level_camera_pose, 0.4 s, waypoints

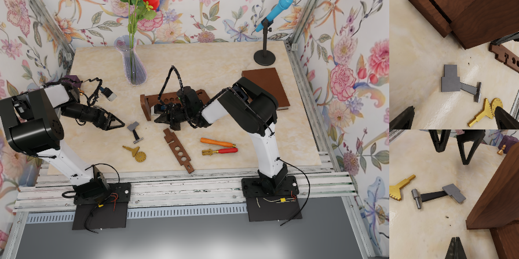R -162 780 462, -90 43 2, -7 -20 98, 0. L -321 763 450, 69 71 13, 63 -51 -59, 93. Camera 829, -1 88 47, 100 1 0
R460695365410543502493480598000 L420691363569571513563449441093

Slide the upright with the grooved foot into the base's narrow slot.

R456697367418555517496465593000 L420691363569571513563449441094
